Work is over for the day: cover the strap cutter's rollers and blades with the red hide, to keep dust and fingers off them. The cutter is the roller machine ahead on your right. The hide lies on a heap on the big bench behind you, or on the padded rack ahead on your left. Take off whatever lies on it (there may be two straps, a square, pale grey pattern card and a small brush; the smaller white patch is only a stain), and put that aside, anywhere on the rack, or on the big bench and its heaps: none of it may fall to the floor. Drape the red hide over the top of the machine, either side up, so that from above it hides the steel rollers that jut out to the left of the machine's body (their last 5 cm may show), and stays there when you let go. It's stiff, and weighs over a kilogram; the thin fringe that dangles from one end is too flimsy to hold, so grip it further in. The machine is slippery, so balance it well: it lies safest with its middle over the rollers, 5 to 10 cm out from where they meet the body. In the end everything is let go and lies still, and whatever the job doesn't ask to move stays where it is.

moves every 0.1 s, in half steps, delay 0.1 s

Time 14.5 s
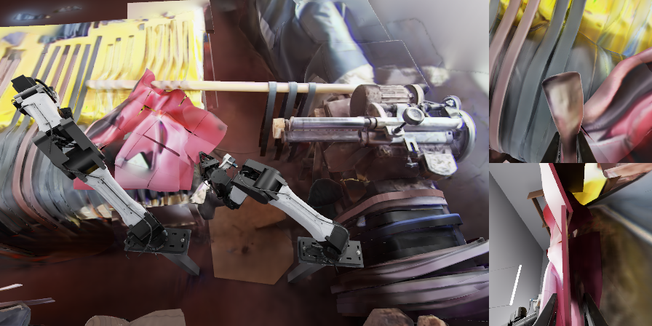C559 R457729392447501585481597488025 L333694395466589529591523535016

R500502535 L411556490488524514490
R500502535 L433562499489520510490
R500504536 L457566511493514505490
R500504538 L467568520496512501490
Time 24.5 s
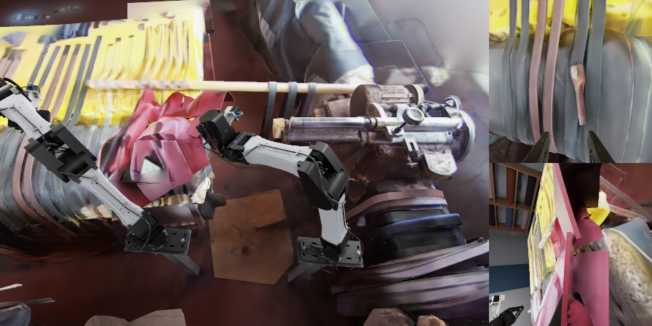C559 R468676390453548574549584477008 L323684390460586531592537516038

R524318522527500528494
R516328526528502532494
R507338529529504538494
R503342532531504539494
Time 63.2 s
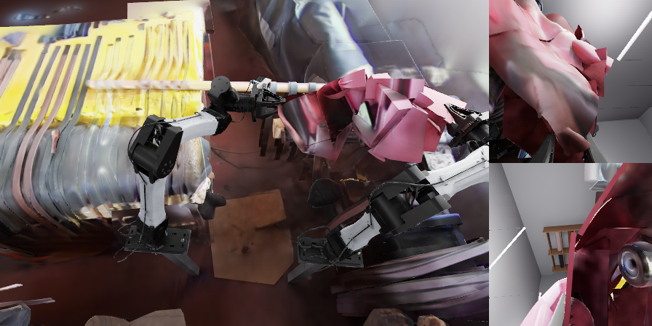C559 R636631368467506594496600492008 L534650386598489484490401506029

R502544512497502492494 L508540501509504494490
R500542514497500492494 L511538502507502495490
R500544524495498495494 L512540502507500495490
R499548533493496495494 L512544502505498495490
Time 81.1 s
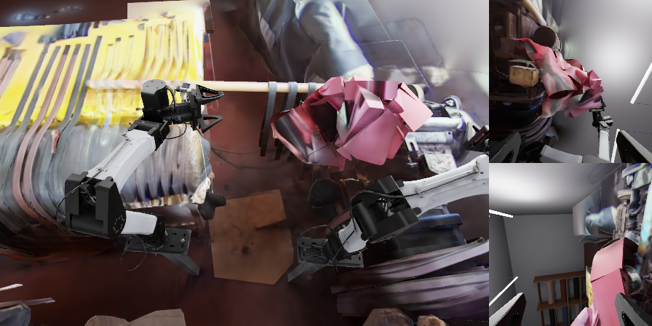C559 R648620356513518597495598482085 L486650384594515532513401508093

R488490492 L497506507
R488488492 L497504507
R489488494 L499502506
R491490495 L499502506
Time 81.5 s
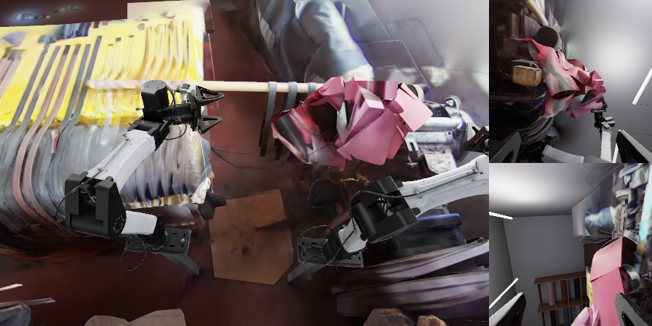C559 R647620355513519597495598482085 L486650384593516533514401508093

R496496499 L501502504
R500500500 L501500504
L501500504
hold
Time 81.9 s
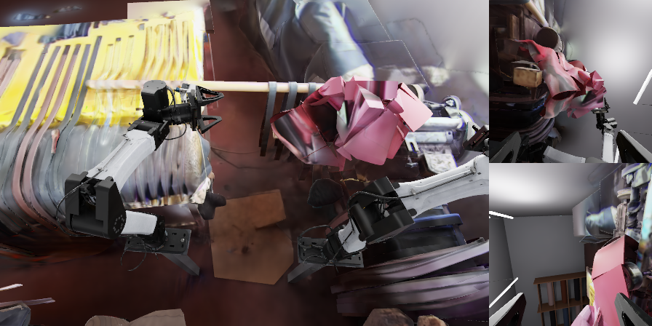C559 R647619355513518597495598482085 L486651385593516533514401507093

hold
hold
hold
hold
L500496500
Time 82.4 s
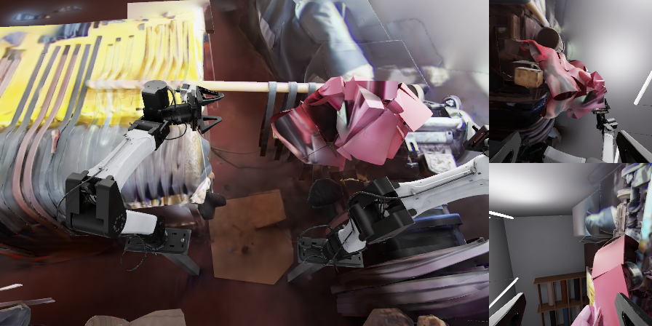C559 R647619355513518597495598482085 L486651385593516533514401507093

L500496500
L500496502
hold
hold
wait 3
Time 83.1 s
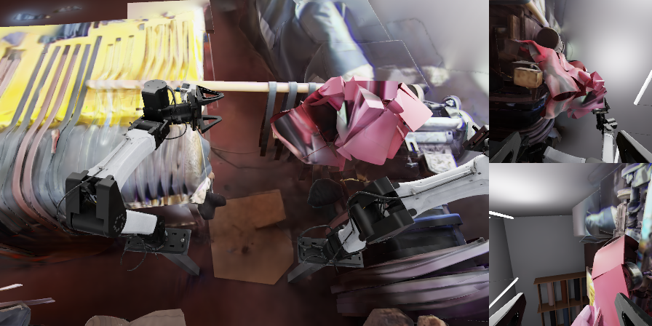C559 R647619355513519597495598482085 L486651385593516533514401507093

hold
hold
hold
hold
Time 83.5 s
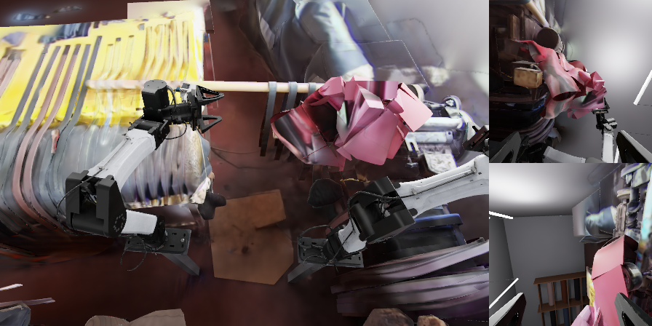C559 R647619355513519597495598482085 L486651385593516533514401507093

hold
hold
hold
hold
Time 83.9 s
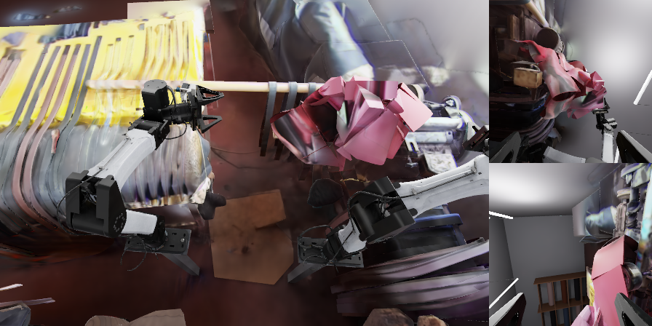C559 R647619355513519597495598482085 L486651385593516533514401507093

hold
hold
hold
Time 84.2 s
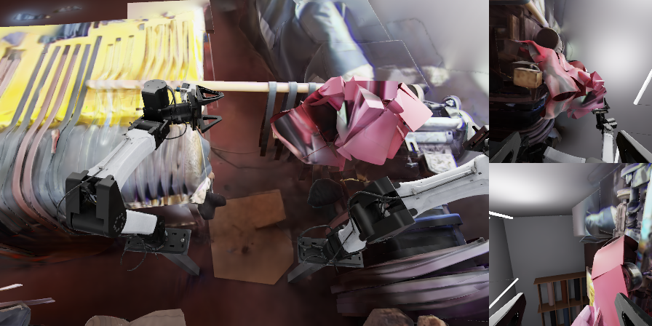C559 R647619355513519597495598482085 L486651385593516533514401507093

hold
hold
hold
hold
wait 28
done
